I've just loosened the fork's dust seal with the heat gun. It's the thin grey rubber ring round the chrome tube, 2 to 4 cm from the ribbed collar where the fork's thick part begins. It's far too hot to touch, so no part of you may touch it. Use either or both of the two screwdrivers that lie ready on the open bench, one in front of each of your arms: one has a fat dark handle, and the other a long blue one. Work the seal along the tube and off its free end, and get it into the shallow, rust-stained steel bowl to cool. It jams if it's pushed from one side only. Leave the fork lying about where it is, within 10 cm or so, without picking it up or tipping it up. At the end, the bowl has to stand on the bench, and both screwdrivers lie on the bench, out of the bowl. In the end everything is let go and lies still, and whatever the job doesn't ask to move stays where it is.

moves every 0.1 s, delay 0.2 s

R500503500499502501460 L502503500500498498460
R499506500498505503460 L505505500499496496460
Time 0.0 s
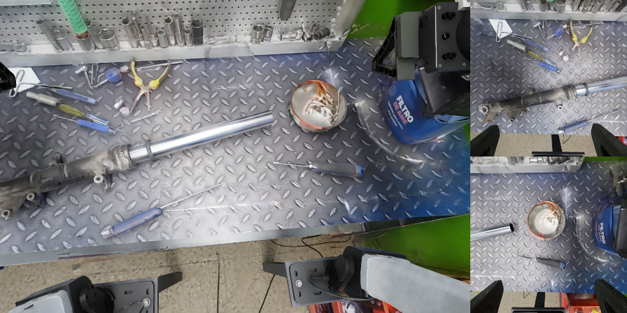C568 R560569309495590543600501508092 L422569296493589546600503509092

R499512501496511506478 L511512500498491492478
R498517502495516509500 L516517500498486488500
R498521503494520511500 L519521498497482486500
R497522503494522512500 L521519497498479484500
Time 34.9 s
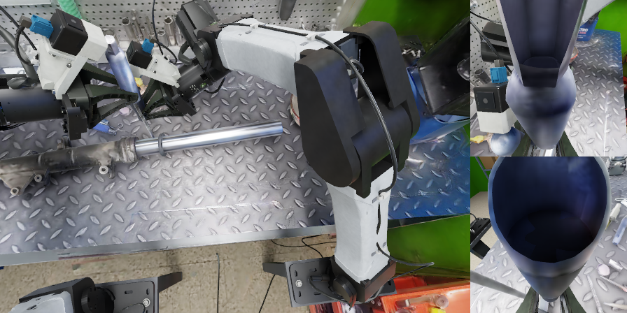C568 R457611312417540462466516593022 L465585309579542544546505412021

L507494494495502492490
L505496496497501495490
L502498499
hold
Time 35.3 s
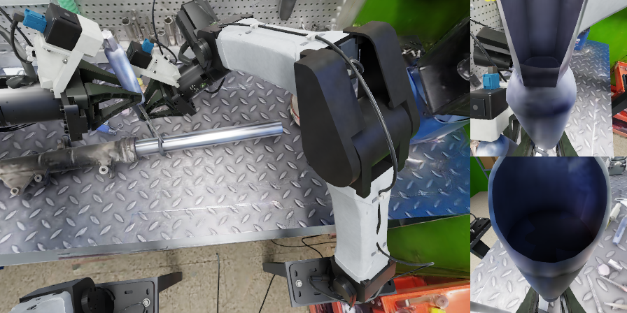C568 R457611312417540463466516593022 L467583307583538541546497411021

hold
hold
hold
hold
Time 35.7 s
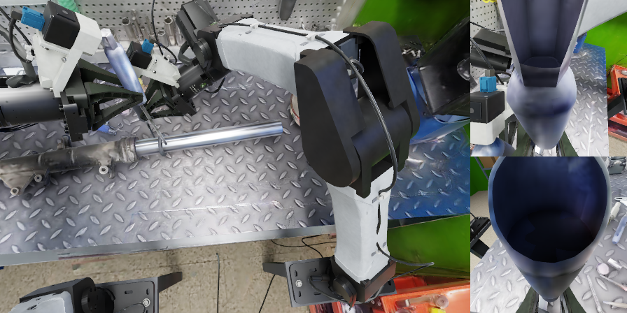C568 R457611312417541463467516593022 L467583307584537540545495411021

hold
L498502500
L496503499500498501490
L492506498500496502490
L488508496500495502490
L484511494499493502490
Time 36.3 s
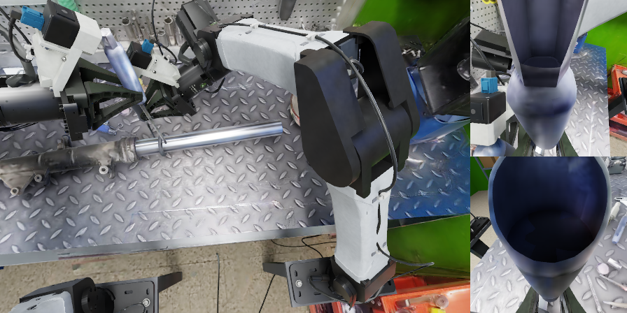C568 R457611312417541463467516593022 L467583307584537541545496411021

L484509494499492503490
L488508494500494503490
L489507495500494503490
L489507496500494502490
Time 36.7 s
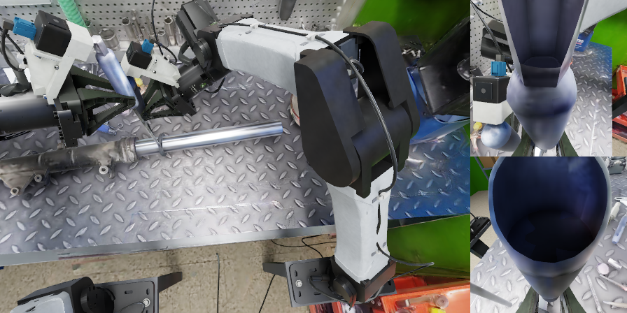C568 R457611312417541463467516593022 L463585306581538545550495414021

L489508496499494502490
L491507496499495502490
L492506496498495502490
L492506496499495502490
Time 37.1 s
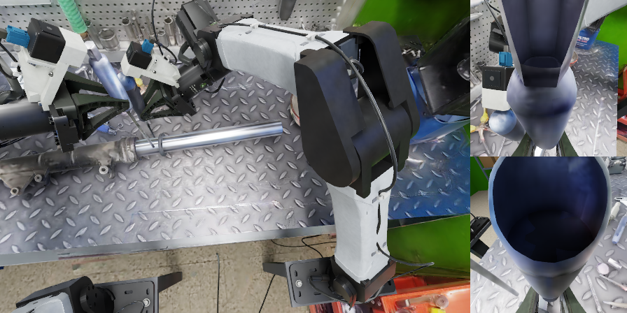C568 R457611312417541463467516593022 L461586306578539549554497416021

L493505496499496501490
L495504496499497501490
L496504497
L497504497
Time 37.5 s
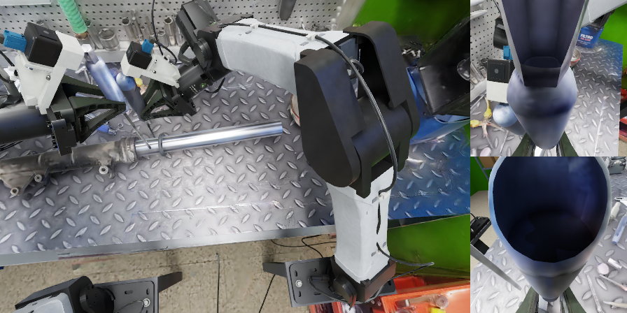C568 R457611312417541463467516593022 L459587305577539551556498417021

L497504497
L497504497
L497502498
L498501498
hold
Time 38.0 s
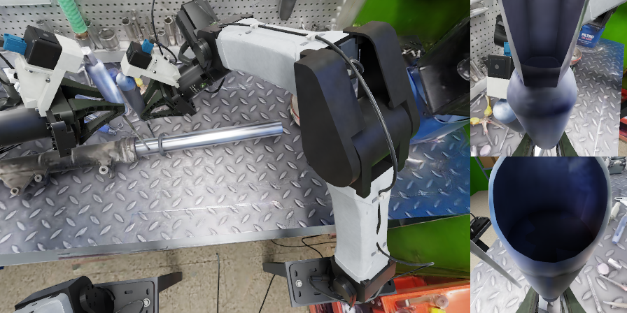C568 R457611312417541463467516593022 L459588305576540551557498418021

hold
hold
hold
L501501499
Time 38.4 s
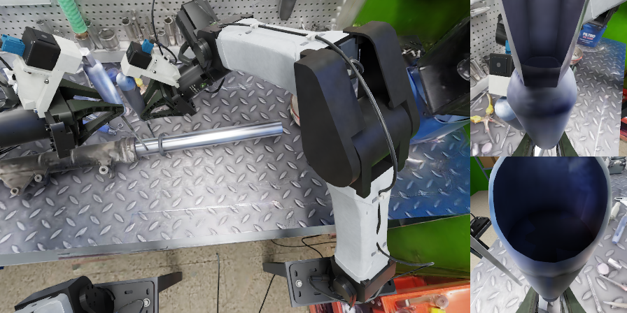C568 R457611312417541463467516593022 L458588305575540552558498418021

L501503499
L501506498498500499490
L501509499
L501512500
L500514501
L500510502
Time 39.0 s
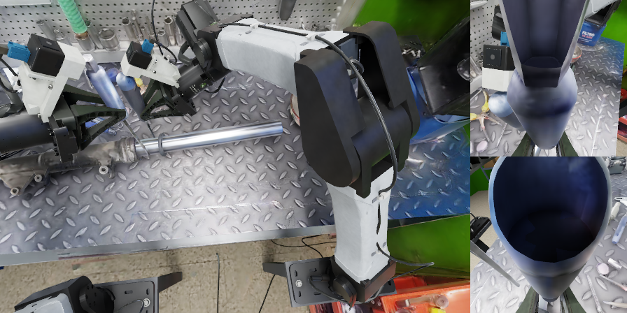C568 R457611312417541463467516593022 L459591304575541551558496418021

L500509502
L500508503
L500510503
L500508503
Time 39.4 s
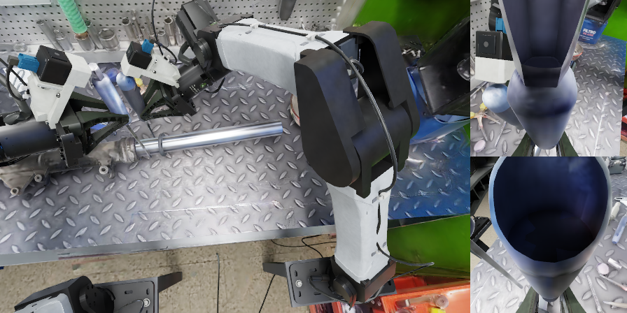C568 R457611312417541463467516593022 L459593304575541552558496418021

L501509504
L500510504
L501509504
L501508503
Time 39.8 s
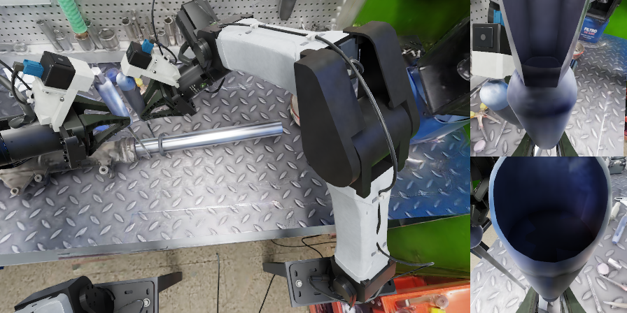C568 R457611312417541463467516593022 L458595304575540552558498419021

L501507504
L501506503
L501506503
L501505503
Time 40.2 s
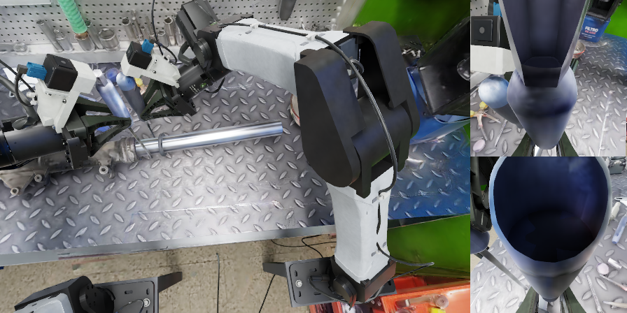C568 R457611312417541463467516593022 L458596304575541552558497419021

L501505503
L501504503
L501504503
L502503502
L502501501
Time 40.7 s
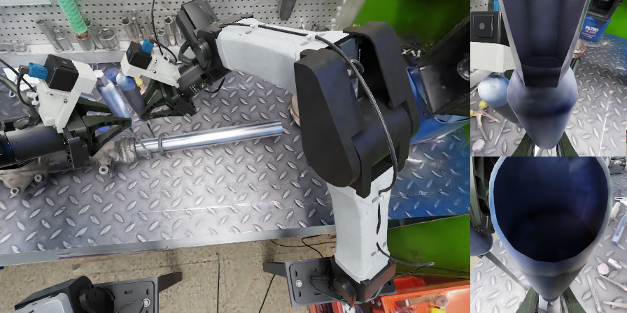C568 R457611312417541463467516593022 L458597305575541552558496419021

hold
hold
R500499499
R501499499 L502500501
